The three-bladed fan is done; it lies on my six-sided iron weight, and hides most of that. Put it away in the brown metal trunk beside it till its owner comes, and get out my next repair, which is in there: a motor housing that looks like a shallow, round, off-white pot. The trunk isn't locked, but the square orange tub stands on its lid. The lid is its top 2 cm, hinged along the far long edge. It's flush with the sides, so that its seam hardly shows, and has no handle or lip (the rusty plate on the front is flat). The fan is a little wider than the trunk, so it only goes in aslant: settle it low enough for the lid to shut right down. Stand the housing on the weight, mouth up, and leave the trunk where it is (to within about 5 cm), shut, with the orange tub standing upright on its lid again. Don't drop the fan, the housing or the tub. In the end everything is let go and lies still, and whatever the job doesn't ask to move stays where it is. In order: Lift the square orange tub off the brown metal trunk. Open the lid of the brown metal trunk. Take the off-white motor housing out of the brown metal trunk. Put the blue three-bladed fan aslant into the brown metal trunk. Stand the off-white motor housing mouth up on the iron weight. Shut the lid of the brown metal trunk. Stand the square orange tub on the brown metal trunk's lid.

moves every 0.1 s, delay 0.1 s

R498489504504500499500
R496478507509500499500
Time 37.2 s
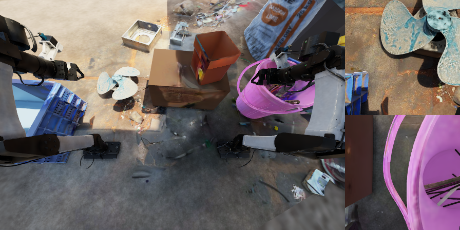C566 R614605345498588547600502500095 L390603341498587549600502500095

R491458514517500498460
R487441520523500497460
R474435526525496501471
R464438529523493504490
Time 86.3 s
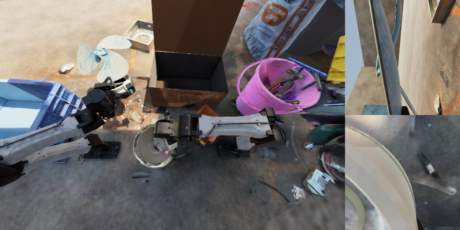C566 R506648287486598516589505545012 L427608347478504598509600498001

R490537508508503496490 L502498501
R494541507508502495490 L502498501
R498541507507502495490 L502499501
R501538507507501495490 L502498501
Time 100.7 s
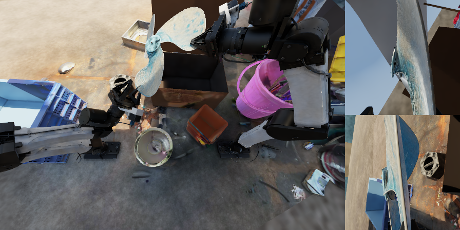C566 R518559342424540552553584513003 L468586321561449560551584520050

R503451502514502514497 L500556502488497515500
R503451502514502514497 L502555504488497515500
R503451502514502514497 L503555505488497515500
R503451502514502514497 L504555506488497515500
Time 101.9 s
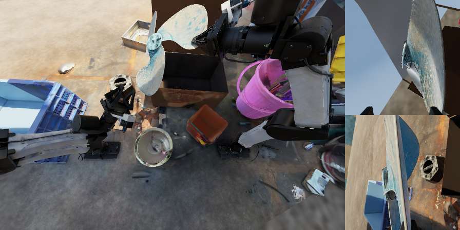C566 R519558343425539554554583514003 L461587316559446560554581521050

R499456500511500515497 L516559513487498519500
R499457500511500515497 L515558513487498519500
R498457500511500515497 L515558513487498519500
R498457500511500514497 L516559513487498519500
R499456500511500515497 L517560513487498520500
R499456500511500515497 L516559513487498519500
R499456500511500515497 L515558513487498519500
R498457500511500515497 L516559513487498519500
R499456500511500515497 L516559513487498519500
R499456500511500515497 L516559513487498519500
R499456500511500515497 L515558513487498519500
R499456500511500515497 L515558512487498519500
R499456500511500515497 L516559513487498519500
R499457500511500514497 L517560513487498520500
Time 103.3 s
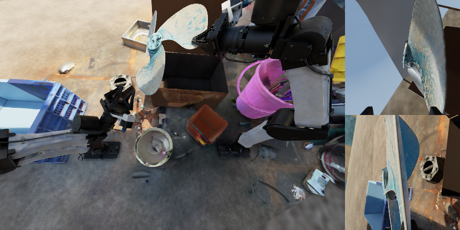C566 R519558343425538554553583514003 L461587316558445560554581521050

R499459500510500514497 L516560513487498520500
R500463499509500512497 L515558513487498519500
R501466499508500511497 L516560513487498519500
R501468498508500511497 L517561514486498520500
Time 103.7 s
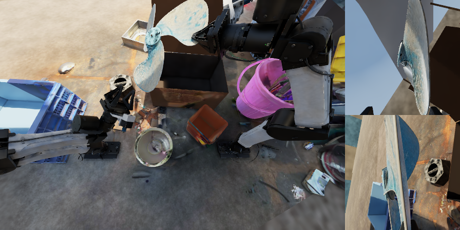C566 R518556344424535555551585516003 L461587316558445560555581522050

R501468498508500510497 L516560513487498519500
R501468499508500510497 L516559513487498519500
R500470499507500510497 L517560513487498520500
R500470499507500510497 L515558513487498519500
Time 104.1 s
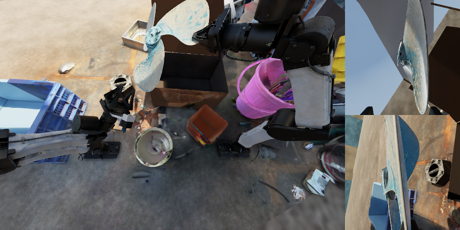C566 R519555343424534555550585517003 L461587316558445560555581522050

R500470499507500510497 L516558513487498519500
R508473499509500506497 L516559513486498520500
R516476498510501502497 L516559513486498520500
R530481495513501495497 L517560513486498520500
R541487494515502489497 L517560514486498520500
R536491495512502490497 L517560514487498520500
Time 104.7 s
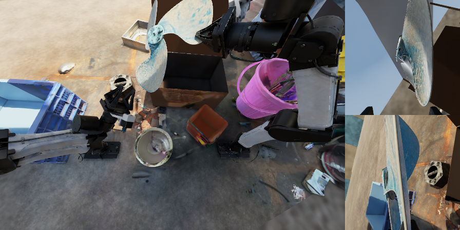C566 R524553342425534557554581523003 L461587316558445560554581521050

R535494493513501487497 L520564515482498521500
R532497492514499484497 L522567517478498522500
R531498490517497481497 L525574519472498524500
R523498492513497486497 L522568518474498522500
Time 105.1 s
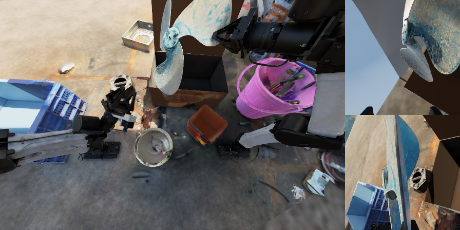C566 R534552339430536561563571530003 L462589316560449562552583518050

R523496490514497486497 L523570519471498522500
R514494495511498491497 L520568517475498522500
R515493494514496489497 L521572516471498523500
R517492493516495487497 L521575515468498524500
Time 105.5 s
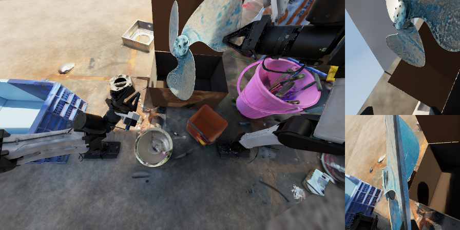C566 R540551336432539562571558540003 L466593319562461568549587505050

R514493495513496489497 L518571513472498523500
R514492493515495488497 L516575511471497524500
R508494497511497492497 L512574509476497523500
R509495496513496489497 L513575507472497523500
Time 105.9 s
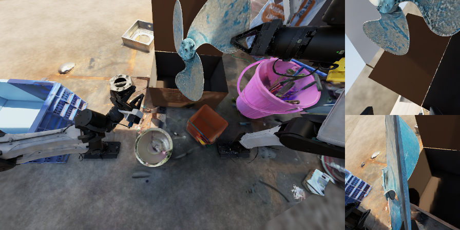C566 R545550333433539563574545550003 L469596320565476572545589490050

R509496496515495487497 L512575505470497524500
R508496495518493484497 L512577503466497525500
R506496498514494488497 L507574503472497524500
R502497501509497492497 L502574503478496524500
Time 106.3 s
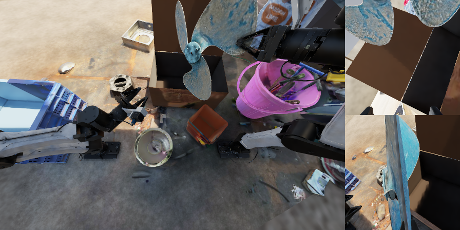C566 R548549330434539565575529559003 L473599321567492574541587473050

R500498502510496490497 L500576500477496525500
R498499502513494487497 L502575497473496526500
R496503505515492483497 L502572494469496526500
R492506507516491480497 L498575492467495526500
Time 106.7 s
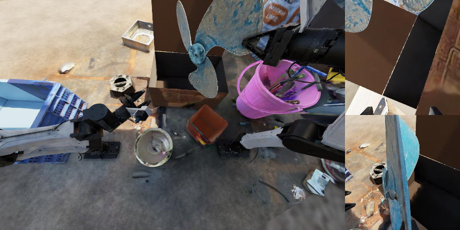C566 R550548329435538565574513566003 L477604320568510573535583457050

R492506507512493485497 L493575493473495526500
R491504508508496490497 L488572495480496525500
R487508511508495488497 L487572492479496525500
R483513514509494484497 L488570488475496525500
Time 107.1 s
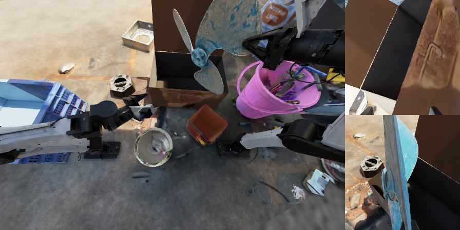C566 R551548329435539565570498571003 L478609319566524571531577445050

R478519519510492479497 L489569485471495526500
R474525524510492476497 L487570482468495527500
R471532528509492474497 L482574480468494528500
R478525521507494481497 L478570483474495527500
